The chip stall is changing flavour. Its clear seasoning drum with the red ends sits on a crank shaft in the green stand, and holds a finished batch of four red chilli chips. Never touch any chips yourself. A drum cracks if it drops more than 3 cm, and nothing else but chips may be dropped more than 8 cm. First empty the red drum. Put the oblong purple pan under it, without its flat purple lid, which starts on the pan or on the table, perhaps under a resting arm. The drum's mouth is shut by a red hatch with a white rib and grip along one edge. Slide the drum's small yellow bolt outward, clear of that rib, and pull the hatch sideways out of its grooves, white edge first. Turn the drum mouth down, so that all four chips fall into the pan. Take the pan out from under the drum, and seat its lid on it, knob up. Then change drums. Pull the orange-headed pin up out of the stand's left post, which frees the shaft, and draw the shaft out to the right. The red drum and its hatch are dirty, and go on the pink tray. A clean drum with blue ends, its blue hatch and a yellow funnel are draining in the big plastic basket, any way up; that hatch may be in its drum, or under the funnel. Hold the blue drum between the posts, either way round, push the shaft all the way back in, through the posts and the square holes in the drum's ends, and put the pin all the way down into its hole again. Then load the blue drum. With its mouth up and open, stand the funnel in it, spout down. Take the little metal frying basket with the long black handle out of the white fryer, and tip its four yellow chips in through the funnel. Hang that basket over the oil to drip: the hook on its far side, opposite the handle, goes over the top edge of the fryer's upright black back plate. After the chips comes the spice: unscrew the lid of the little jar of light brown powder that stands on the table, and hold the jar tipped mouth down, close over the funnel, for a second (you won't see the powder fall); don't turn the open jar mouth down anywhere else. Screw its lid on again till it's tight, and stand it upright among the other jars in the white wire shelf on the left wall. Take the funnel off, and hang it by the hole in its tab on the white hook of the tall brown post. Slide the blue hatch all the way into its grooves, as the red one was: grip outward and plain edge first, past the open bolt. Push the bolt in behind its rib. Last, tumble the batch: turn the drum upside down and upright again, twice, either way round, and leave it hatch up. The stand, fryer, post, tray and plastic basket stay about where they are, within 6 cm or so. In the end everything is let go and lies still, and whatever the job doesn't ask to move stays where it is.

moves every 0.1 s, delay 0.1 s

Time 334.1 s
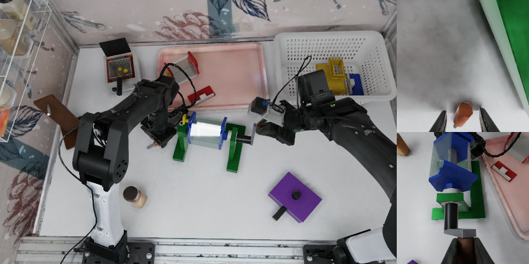C566 R528689330433572517525500597019 L451727337483597484569500428037

R496498499 L500500501500500500463
R496498499 L500500501500500500463
R496498499 L500500501500501500486
R496498499 L500499502501501500487
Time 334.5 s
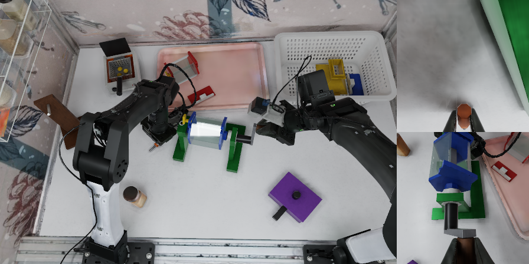C566 R528689330433572517525500597019 L451727337483597483569500428014

R496499499 L500499502501500500487
R496498499 L500499502501500500487
R496498499 L500492502
R496498499 L500486501
R496498499 L500477503501500496490
R496498499 L500468504501500493490
R496499499 L501467510503501485490
R496499499 L500468513505501478490
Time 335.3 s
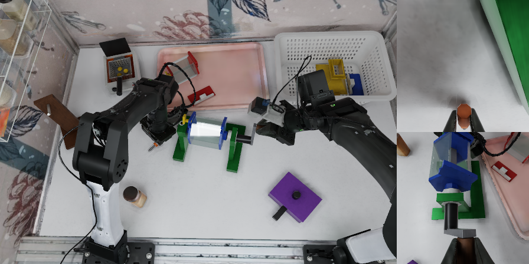C566 R528689330433572517525500597019 L450725337484597482569498428014

R496498499 L500468516508501473490
R496499499 L503467519511503470490
R496499499 L507467521514505470490
R496498499 L508467521516506469490
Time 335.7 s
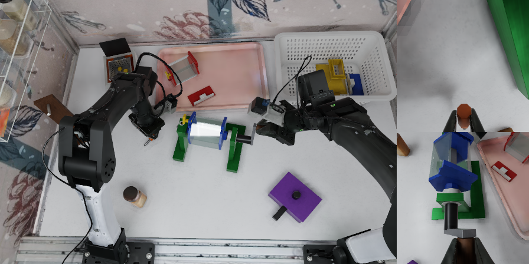C566 R528689330433572517525500597019 L447720341506599485569485429014

R496498499 L510466519517507470490
R496498499 L511463519519508471490
R496499499 L514460518521509472490
R496499499 L517457517522510472490
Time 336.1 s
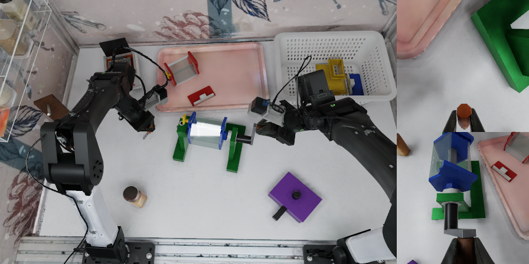C566 R528689330433572517525500597019 L447715346530595494563476426014

R496498499 L520455515523511472490
R496498499 L522453513523512473490
R496499499 L525452509523513473490
R496499499 L528450507523513473490
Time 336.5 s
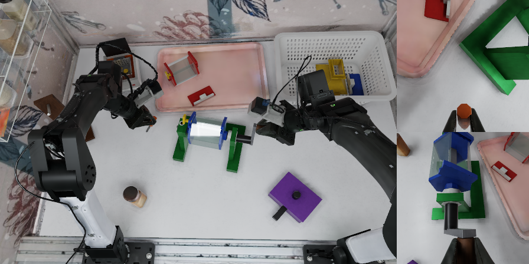C566 R528689330433572517525500597019 L451708349551586504551474418014

R496499499 L531448503523514473490
R496498499 L533447500523514473490
R496498499 L535445496523515473490
R496499499 L537444493523516473490
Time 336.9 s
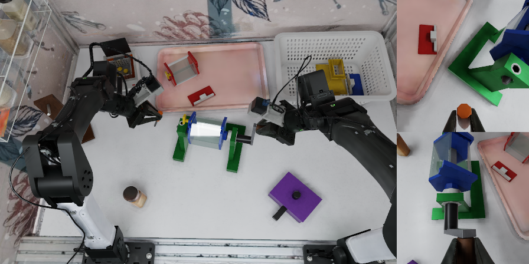C566 R528689330433572517525500597019 L458699348569572509536476410014

R496498499 L537443491523516472490
R496499499 L537442488523516472490
R496499499 L536442485522516472490
R496498499 L534441483522515472490
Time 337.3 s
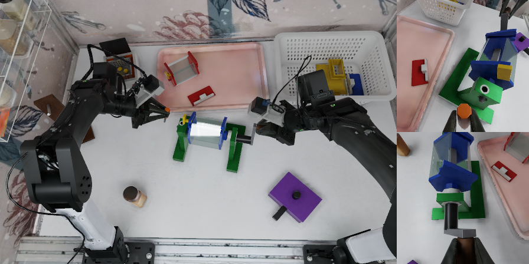C566 R528689330433572517525500597019 L466690346584554508520483404014

R496498499 L528448484521513475490
R496498499 L523454484519511477490
R496499499 L516466488516508482490
R496498499 L512475491514507485490
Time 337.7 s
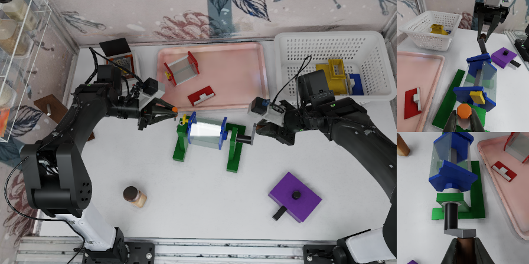C566 R528689330433572517525500597019 L473682342593536504508491401014

R496498499 L509481494512505489490
R496498499 L507484496510504491490
R496499499 L507487497508503492490
R496498499 L506486497508503493490
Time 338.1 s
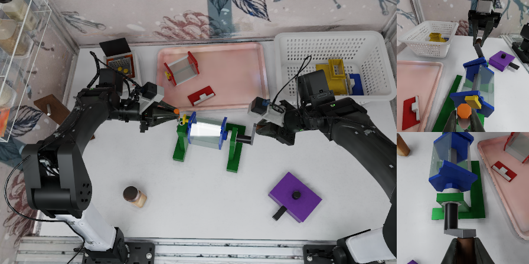C566 R528689330433572517525500597019 L474682341595531503505495400014

R496499499 L506487497507503493490
R496498499 L505488497506503494490
R496498499 L505488497506503494490
R496498499 L505487496505503494490
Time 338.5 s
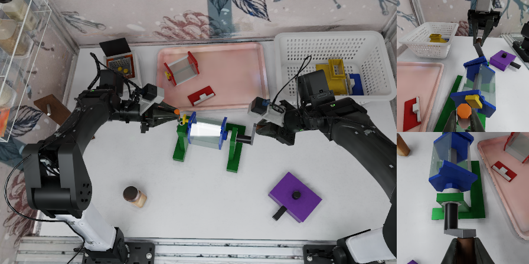C566 R528689330433572517525500597019 L474683341595530504505497400014

R496498499 L505487497504502494490
R496498499 L505487497504502494490
R496498499 L505487497504502494490
R496498499 L505486497504502494490
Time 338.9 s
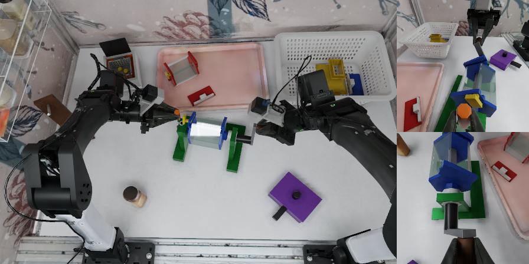C566 R528689330433572517525500597019 L474683341595530504505498400014

R496498499 L505485496504502494490
R496498499 L505485496503503494490
R496498499 L505485496503503494490
R496498499 L505484496503503494490
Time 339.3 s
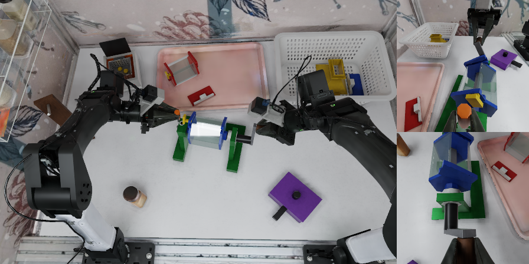C566 R528689330433572517525500597019 L474683341595530504505499400014

R496498499 L505484496502502494490
R496498499 L505484496502502494490
R496498499 L505484496502502494490
R496499499 L505484496502502494490
R496498499 L505484496502502494490
R496498499 L505484496502502494490
R496499499 L505484496502502494490
R496499499 L505484496502502494490
R496498499 L505485496502502494490
R496498499 L505485496502502494490
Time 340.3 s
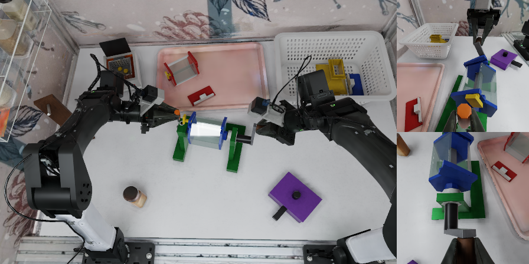C566 R528689330433572517525500597019 L474683341596529504504499400014

R496498499 L503489497503502497490
R496498499 L501492499503501499490
R496498499 L500493500503500500490
R496499499 L500494500503500500490
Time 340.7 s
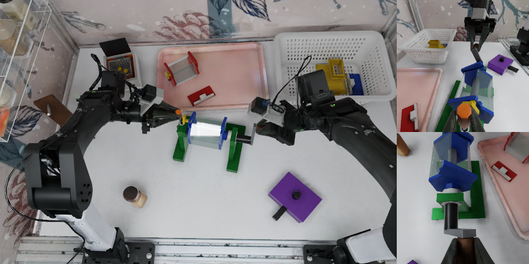C566 R528689330433572517525500597019 L476681340597525502503498400014

R496499499 L500494500504500500490
R496498499 L500494500504500500490
R496498499 L500494500504500500490
R496498499 L500495500503500500490
R496498499 L500495500503500501490
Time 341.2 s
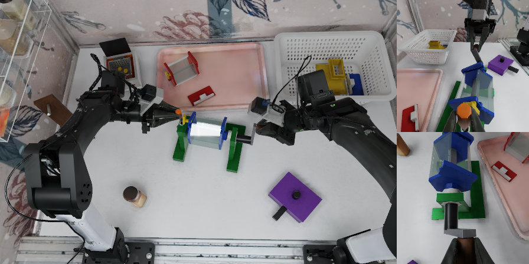C566 R528689330433572517525500597019 L476681340597524502503499400014

R496498499 L499495500503500501490
R496499499 L499495500503500501490
R496498499 L500495500503500501490
R496498499 L499495500503500501490
R496498499 L499495500503500501490
R496499499 L500495500503500501490
R496498499 L500495500503500501490
R496498499 L499495500504500501490
R496498499 L499495500504500501490
R496498499 L499495500504500501490
R496498499 L499495500503500501490
R496499499 L499495500503500501490
R496499499 L499496500503500501490
R496498499 L499496501503500501490
R496499499 L499496501503500501490
R496498499 L499496501503500501490
R496499499 L499496501503500501490
R496499499 L499496501503500501490
R496498499 L499496501503500501490
R496498499 L500497501
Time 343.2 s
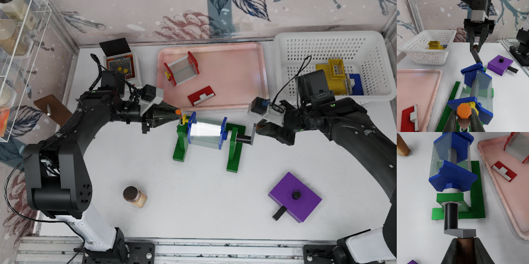C566 R528689330433572517525500597019 L476680339597524502502499400014

R496499499 L500498502
R496498499 L499499502
R496498499 L499499502
R496498499 L499500502
R496499499 L500499502
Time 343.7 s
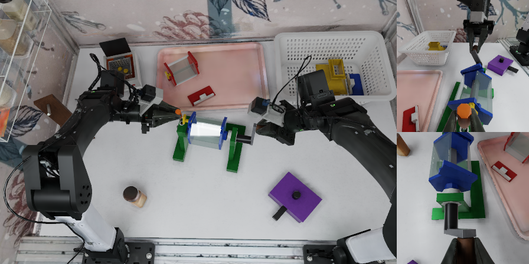C566 R528689330433572517525500597019 L476680339597524502502500400014

R496498499 L499499502
R496498499 L499499502
R496499499 L499500502
R496499499 L499499502
R496498499 L500499502
R496498499 L500500502
R496499499 L500501502
R496498499 L500503502
R496498499 L500505502
R496499499 L500507501
R496498499 L500510501
